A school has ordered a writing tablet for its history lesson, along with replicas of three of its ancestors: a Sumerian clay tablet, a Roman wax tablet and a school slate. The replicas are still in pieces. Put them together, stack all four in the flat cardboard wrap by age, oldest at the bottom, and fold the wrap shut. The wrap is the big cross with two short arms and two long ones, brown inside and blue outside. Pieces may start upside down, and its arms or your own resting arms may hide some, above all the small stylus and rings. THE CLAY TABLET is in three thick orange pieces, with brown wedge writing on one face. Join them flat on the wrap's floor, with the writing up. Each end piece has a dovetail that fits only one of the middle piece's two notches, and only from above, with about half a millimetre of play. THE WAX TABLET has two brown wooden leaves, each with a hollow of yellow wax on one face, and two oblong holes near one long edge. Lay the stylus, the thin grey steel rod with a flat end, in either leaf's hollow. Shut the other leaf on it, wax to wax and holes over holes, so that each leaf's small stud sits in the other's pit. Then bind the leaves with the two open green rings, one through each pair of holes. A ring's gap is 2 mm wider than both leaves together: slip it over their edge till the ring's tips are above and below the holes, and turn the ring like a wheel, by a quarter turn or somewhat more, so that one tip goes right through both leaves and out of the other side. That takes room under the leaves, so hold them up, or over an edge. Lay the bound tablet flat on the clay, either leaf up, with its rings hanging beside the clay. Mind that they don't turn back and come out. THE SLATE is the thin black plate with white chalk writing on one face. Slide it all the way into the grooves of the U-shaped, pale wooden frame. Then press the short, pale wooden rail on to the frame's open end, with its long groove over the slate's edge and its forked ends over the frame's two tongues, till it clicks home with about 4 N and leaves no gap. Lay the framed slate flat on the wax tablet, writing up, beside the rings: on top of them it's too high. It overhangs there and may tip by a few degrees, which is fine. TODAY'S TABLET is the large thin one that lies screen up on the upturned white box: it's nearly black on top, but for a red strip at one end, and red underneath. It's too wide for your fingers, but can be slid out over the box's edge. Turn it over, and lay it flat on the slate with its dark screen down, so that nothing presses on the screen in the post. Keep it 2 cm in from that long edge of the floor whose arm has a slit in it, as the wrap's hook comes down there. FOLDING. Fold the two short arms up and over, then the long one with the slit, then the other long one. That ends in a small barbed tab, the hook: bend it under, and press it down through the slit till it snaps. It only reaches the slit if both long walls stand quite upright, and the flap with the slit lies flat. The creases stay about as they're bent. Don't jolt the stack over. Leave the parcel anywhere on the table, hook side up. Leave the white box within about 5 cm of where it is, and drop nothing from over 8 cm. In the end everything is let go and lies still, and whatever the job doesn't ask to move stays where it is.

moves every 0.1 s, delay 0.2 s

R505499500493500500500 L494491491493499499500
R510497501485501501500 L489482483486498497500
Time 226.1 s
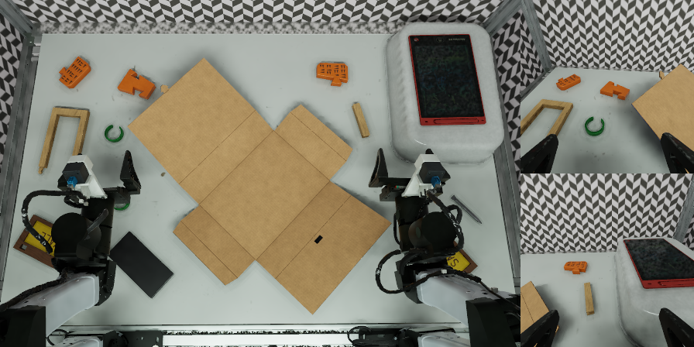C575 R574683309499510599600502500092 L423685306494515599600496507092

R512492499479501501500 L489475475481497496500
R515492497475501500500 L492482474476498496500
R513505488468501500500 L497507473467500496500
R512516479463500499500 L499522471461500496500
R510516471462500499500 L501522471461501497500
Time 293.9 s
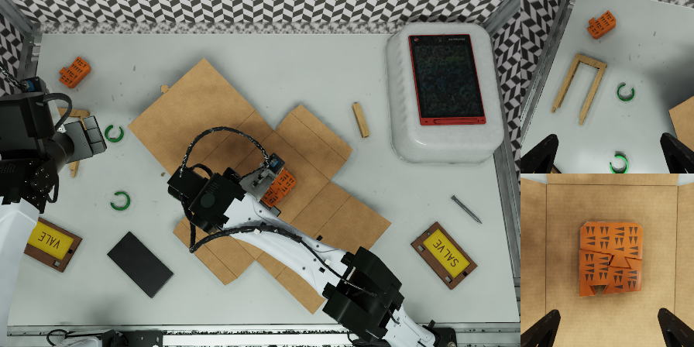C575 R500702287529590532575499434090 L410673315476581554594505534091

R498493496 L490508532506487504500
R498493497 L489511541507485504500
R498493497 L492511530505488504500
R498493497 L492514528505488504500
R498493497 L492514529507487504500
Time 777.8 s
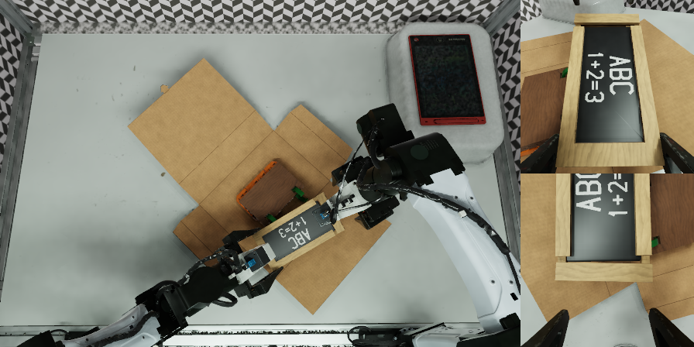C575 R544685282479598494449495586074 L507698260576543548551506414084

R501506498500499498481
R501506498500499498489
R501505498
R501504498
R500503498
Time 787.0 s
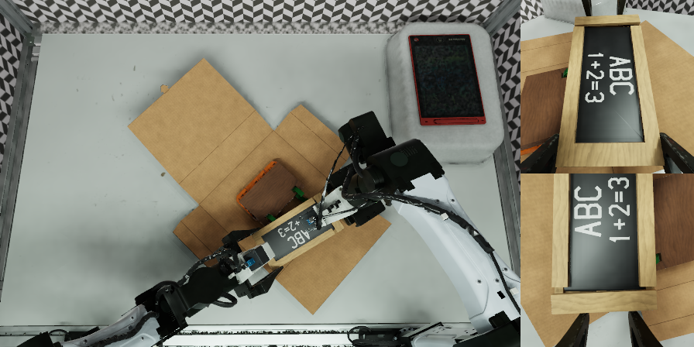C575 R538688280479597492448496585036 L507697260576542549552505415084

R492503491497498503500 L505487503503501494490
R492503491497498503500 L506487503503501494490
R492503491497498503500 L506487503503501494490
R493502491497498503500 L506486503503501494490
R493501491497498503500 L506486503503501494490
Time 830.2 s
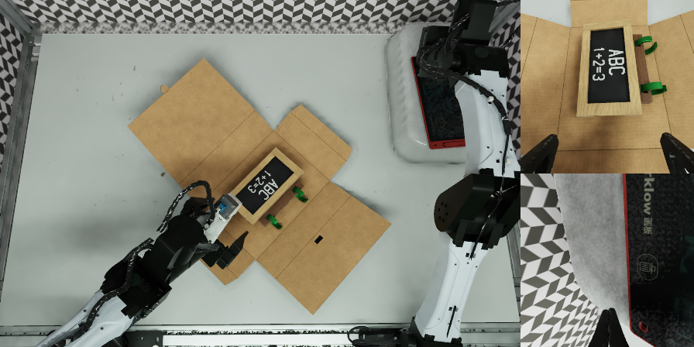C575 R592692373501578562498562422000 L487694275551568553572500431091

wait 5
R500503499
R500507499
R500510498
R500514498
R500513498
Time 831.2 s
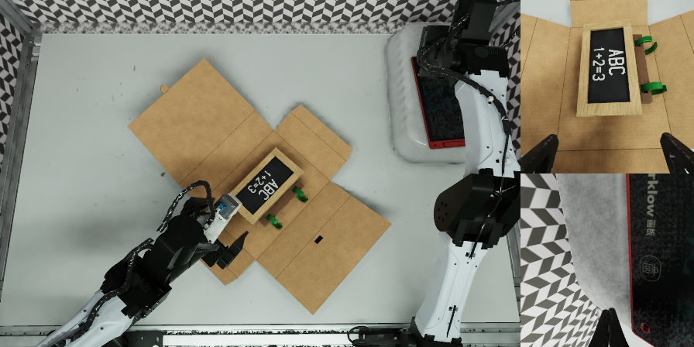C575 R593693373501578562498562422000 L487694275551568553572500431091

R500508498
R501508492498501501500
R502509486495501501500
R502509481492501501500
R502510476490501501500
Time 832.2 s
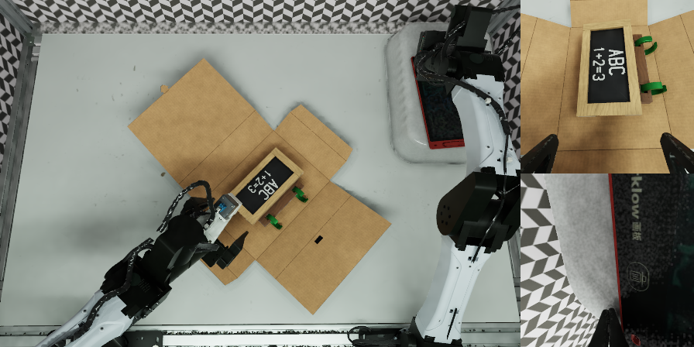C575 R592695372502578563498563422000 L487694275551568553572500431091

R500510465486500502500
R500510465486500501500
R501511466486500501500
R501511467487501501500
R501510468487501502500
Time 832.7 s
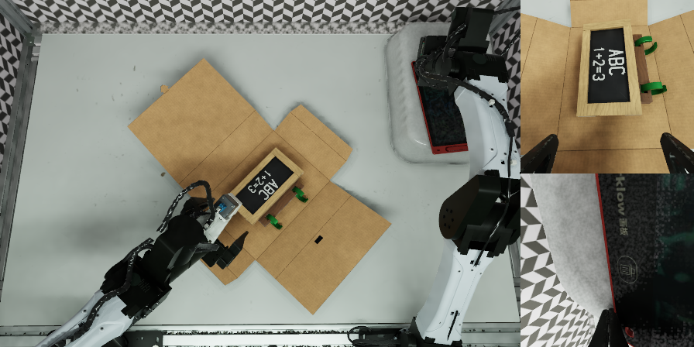C575 R592695367501581558499558419000 L487694275551568553572500431091

R502511467487501502500
R502511467487501502500
R502511470488501501500
R502511472488501501500
R503511475489501501500
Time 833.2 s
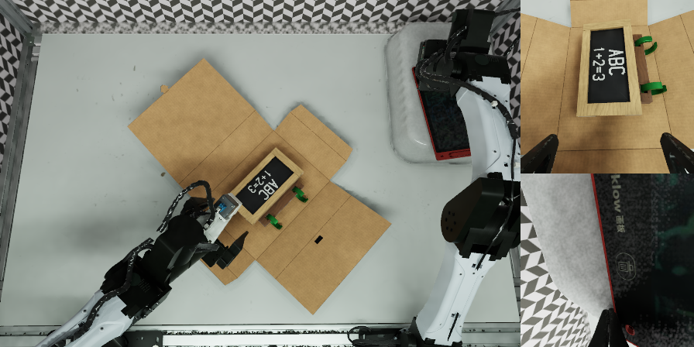C575 R592695364501583555499555417000 L487694275551568553572500431091

R503510475489501501500
R503510475489501501500
R503510475489501501500
R503510475489501501500
R503510475489501501500
R503510477490501501500
R503510481492501501500
R503510486494501501500
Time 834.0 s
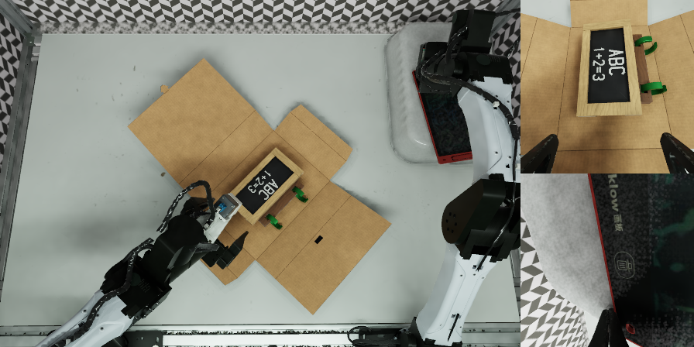C575 R592695362501585552499552415000 L487694275551568553572500431091

R502510489495501501500
R502510490495501501500
R502510491495501501500
R502510491495501501500
R502510491495501501500
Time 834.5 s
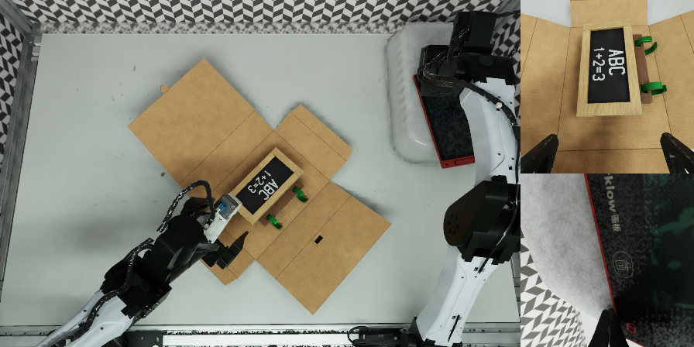C575 R592695360501586551499551414000 L487694275551568553572500431091

R502510491495501501500
R502510491495501501500
R502510491495501501500
R502510491495501501500
R502509492496501501500
R501509493496501501500
R501509494496501501500
R500509495497501500500
R500509495497501500500
R500509495497501500500
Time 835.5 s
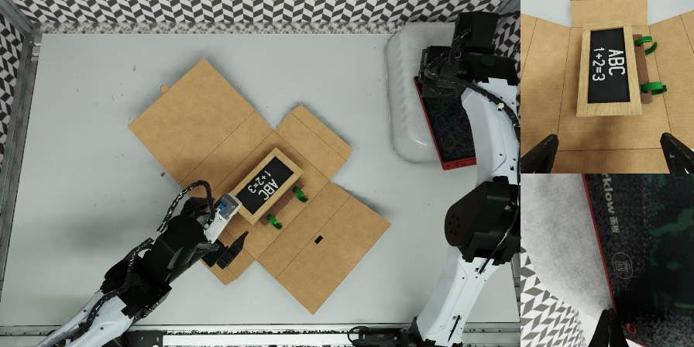C575 R592695359501587550498550413000 L487694275551568553572500431091

R500509496497501500500
R500509496497501500500
R500509496497501500500
R500509496497501500500
R500509496
R500509496
R500509496
R498486497498500500500
R495463498499500499500
R490442494506499498514
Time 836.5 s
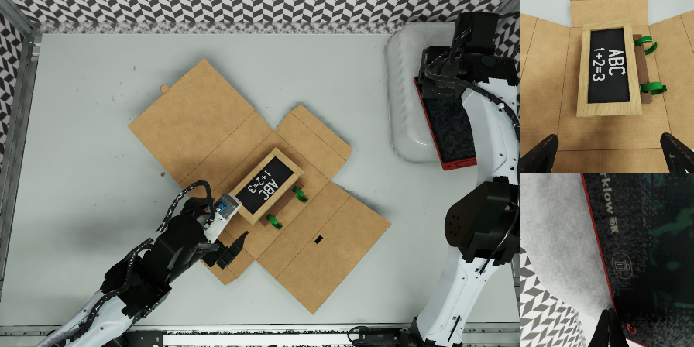C575 R592695358501588548498548412000 L487694275551568553572500431091

R485423500518499495506
R480414493527500494505
R483415507530500495500
R486424524531499496500
R493440540529499497500
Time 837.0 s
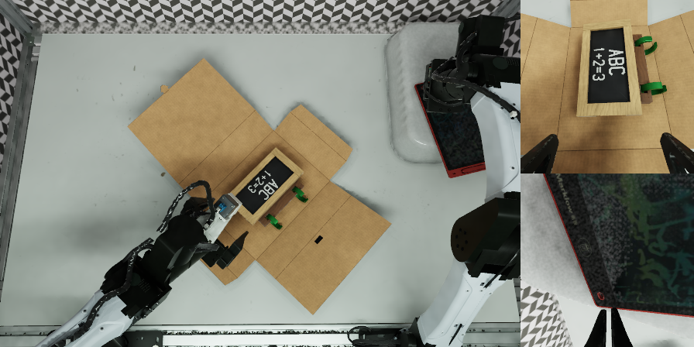C575 R590687341504592539497539408005 L487694275551568553572500431091

R489442523529500497500
R485439506531501497500
R482428495534502496500
R485421512536501497500
R490427530534500498500
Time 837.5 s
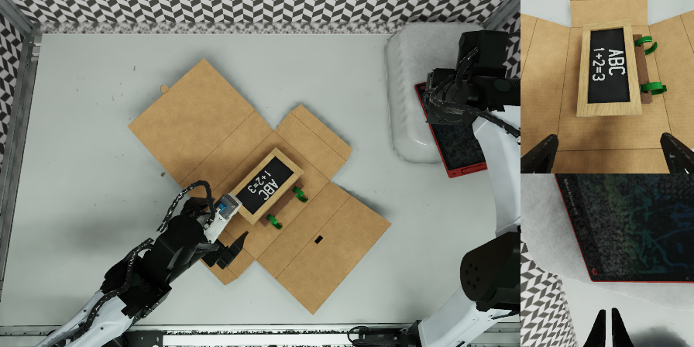C575 R588682334508589546497546411005 L487694275551568553572500431091

R491436525532501498500
R491449521527500498500
R488447505528502499506
R488438500533503499506
R487438490535505499500
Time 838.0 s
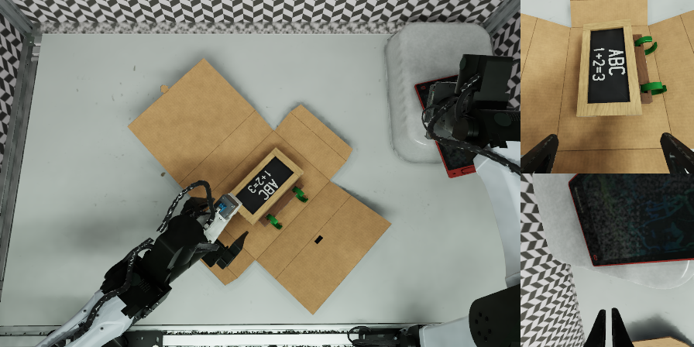C575 R587676330511583555496556417008 L487694275551568553572500431091

R489438503533504499500
R492443506534505500500
R494452504533507500500
R494461491532508501500
R494453502531506501500
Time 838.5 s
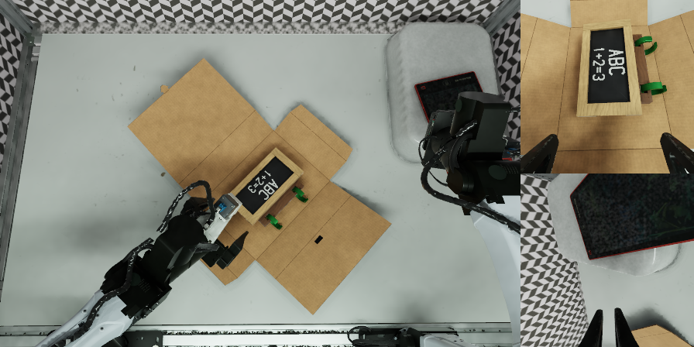C575 R586675315517575563491565425011 L487694275551568553572500431091

R497453506533508502509
R499460506533510502509
R499471496532512502500
R498464505530509502500
R500464510532511502505
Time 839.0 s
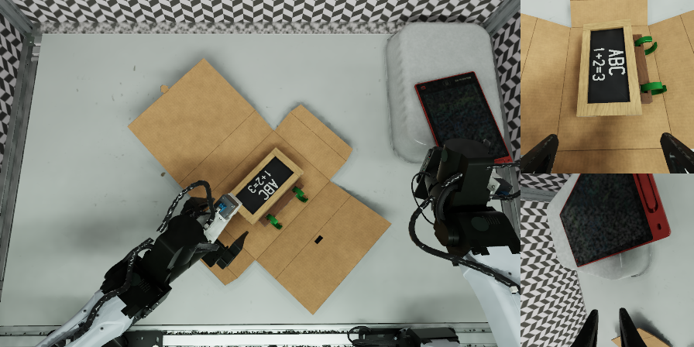C575 R587682302526570567484571432019 L487694275551568553572500431091

R503468512533513501505
R503477506532513501500
R506481509533515499506
R507481515536517497506
R504473521535515497500
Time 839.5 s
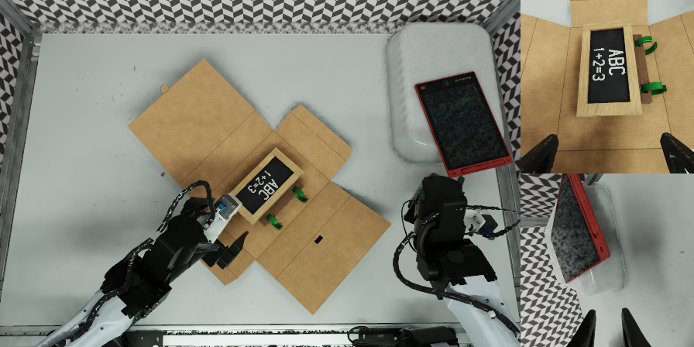C575 R591692293539563567477577441026 L487694275551568553572500431091

R503473526534514495505
R502469530535512494505
R501473529533511493500
R498467528531508496500
R498461532531505499500
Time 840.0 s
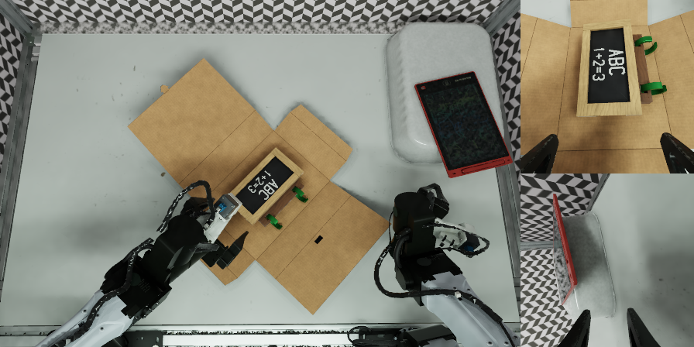C575 R595703291557550566481586452033 L487694275551568553572500431091

R498459533529503501500
R498466531525501502500
R497469529522500502500
R498469528521500502500
R498470527521500502500
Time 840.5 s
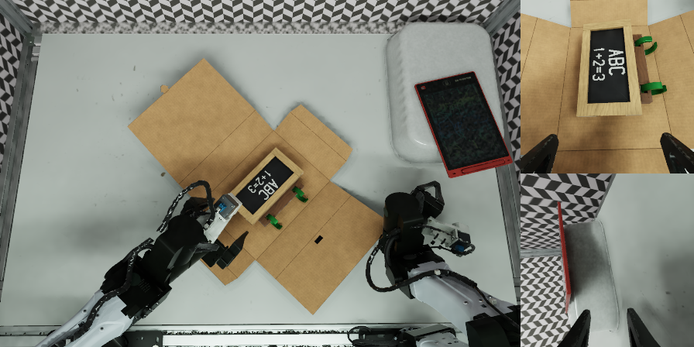C575 R596703294562541567482590461033 L487694275551568553572500431091

R498470527521500501500
R498470527520499501500
R497468525520499501500
R495466524520499502500
R494466523519498502500
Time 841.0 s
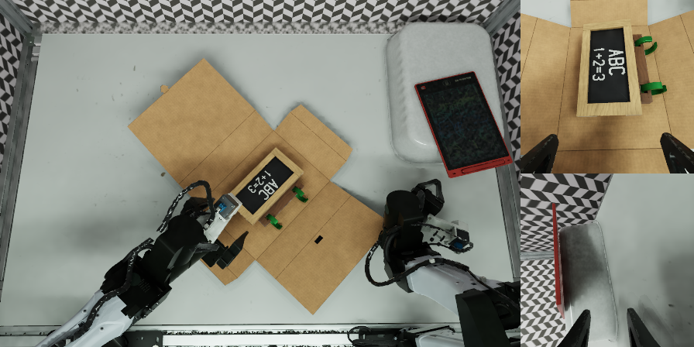C575 R598705296564539566483591463033 L487694275551568553572500431091

R494467522518498502500
R494467522518498502500
R493468522518498502500
R493468522518498502500
R493468521518498502500
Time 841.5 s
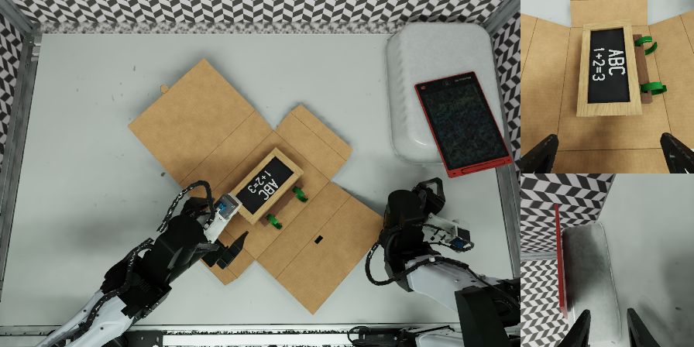C575 R598705296564538567483592464033 L487694275551568553572500431091

R493468521517498502500
R493468521517498502500
R493468521517498502500
R493468521517498502500
R493468521517498502500
R493468521517498502500
R494469520517499503500
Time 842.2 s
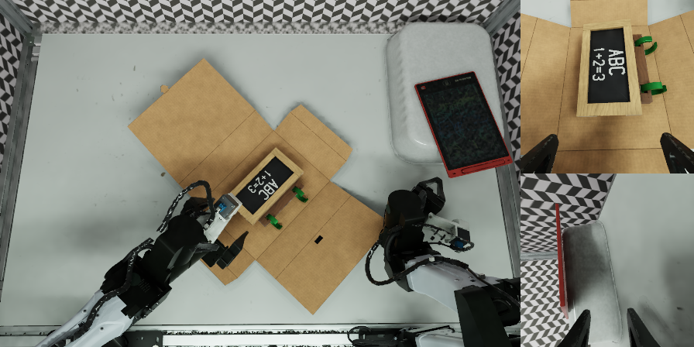C575 R598704297564538567483592464033 L487694275551568553572500431091

R494471519516499503500
R495475516514499503500
R496479512512499502500
R496480511512499502500
R496480511512499502500
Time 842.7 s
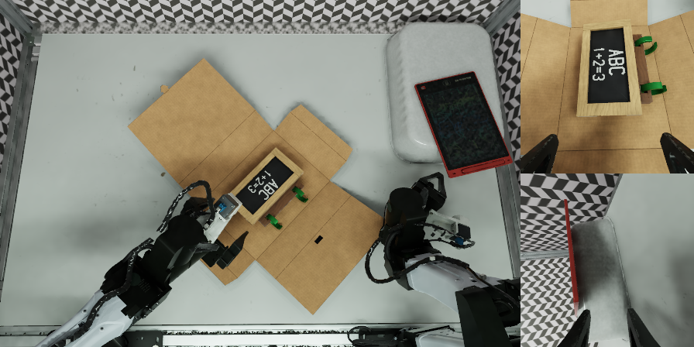C575 R598702299563535569483593469033 L487694275551568553572500431091

R497481511511499502500
R497482510510499502500
R497483510510499502500
R496483510510499502500
R496483510510499502500
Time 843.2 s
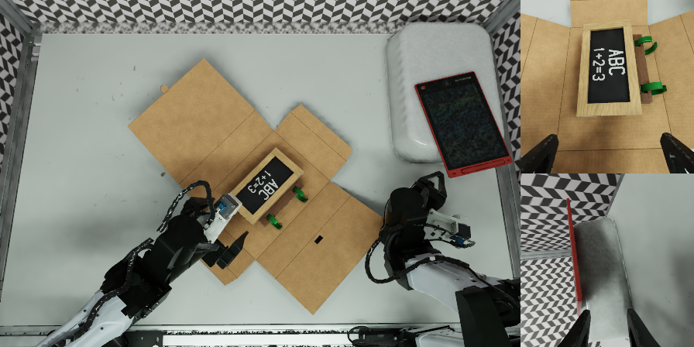C575 R598701299563534570483594470034 L487694275551568553572500431091

R496483510510499502500
R496483510510499502500
R496483510510499502500
R497484509509499502500
R498486508508500502500
R498490506506500501500
R498493504504500501500
R499495503503500501500
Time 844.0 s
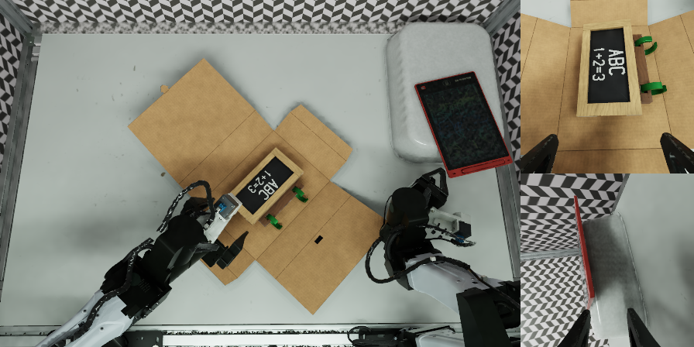C575 R597698301563531572482595475034 L487694275551568553572500431091

R499496502
R499496502
R499496502
R499496502
R499496502
R499496502
R499497502
R499498502
R499499501
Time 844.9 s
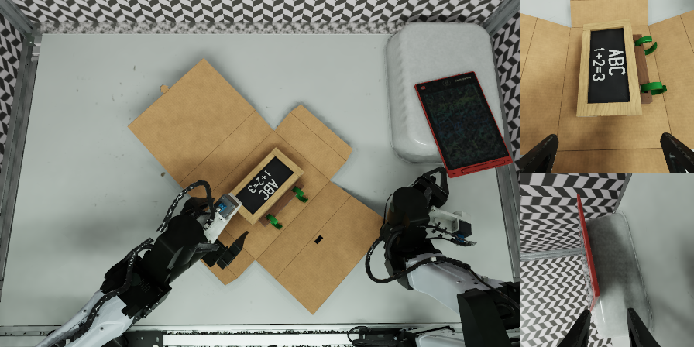C575 R597697301563530572482595477034 L487694275551568553572500431091

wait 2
R505498500505496497500
R510496499509493494500
R511499501506493494500
R511499507504495495500
R506492514504495498500
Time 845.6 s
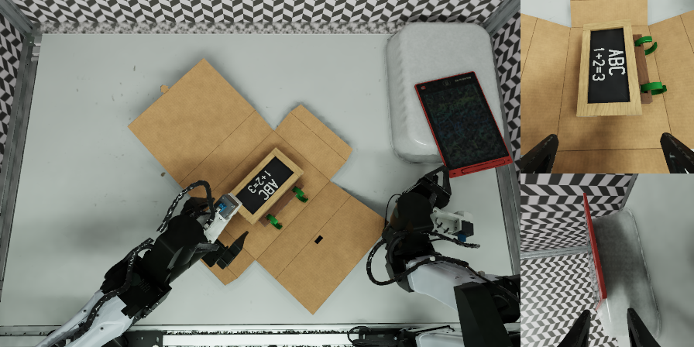C575 R600698301562524575485597481034 L487694275551568553572500431091

R506496515502496499500
R507500515500497499500
R508504515498497499500
R505507510497497499500
R502507505497497499500
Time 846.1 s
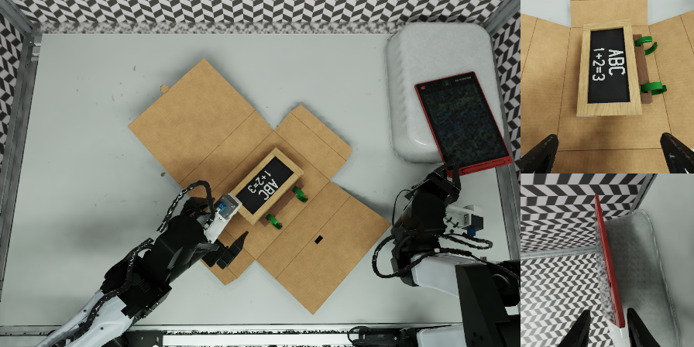C575 R603694306561519577487598486034 L487694275551568553572500431091

R499503502497497499500
R500499501498498499500
R500494501498498499491
R500489501498498499491
R501487501498499499489
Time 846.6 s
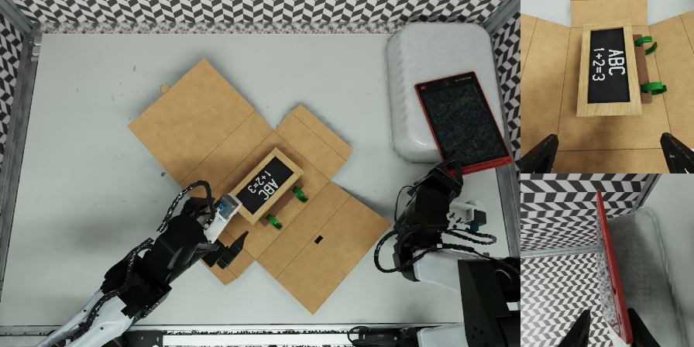C575 R603693307560519578487598486030 L487694275551568553572500431091

R501487502498499499494
R501489501498499499491
R501490501497499499494
R501495501497499499500
R501498501497499499500
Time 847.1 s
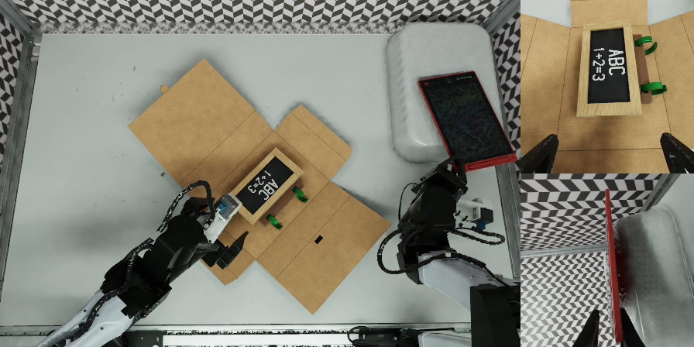C575 R603686307560518578488598487015 L487694275551568553572500431091

R501502501
R501502501
hold
R501499502
R501499502
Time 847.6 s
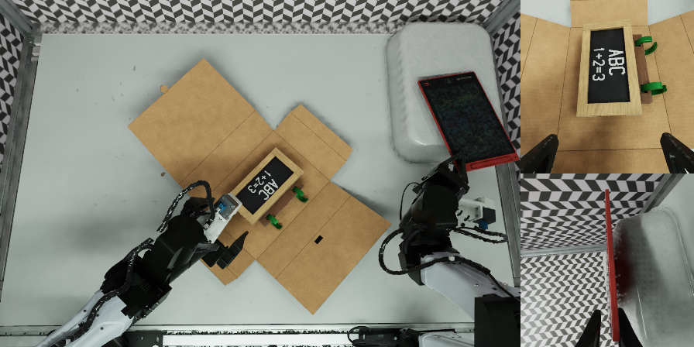C575 R603686307560519578488598485014 L487694275551568553572500431091

R501499502
R501499502
R501499502
R501499502
R501499502
R500499501
hold
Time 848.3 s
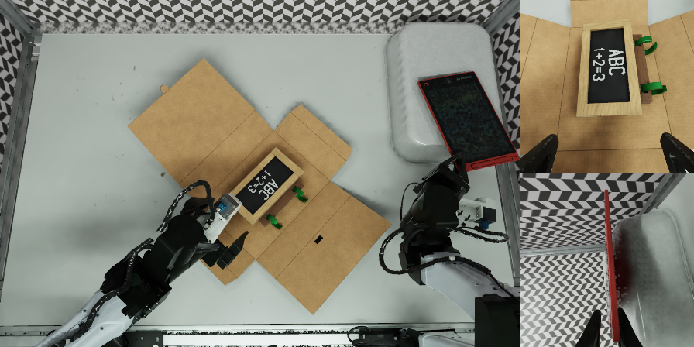C575 R604686307560519578488598485014 L487694275551568553572500431091

hold
R500499501501500500486
R500499500501500500486
R500499500501500500495
R500502499
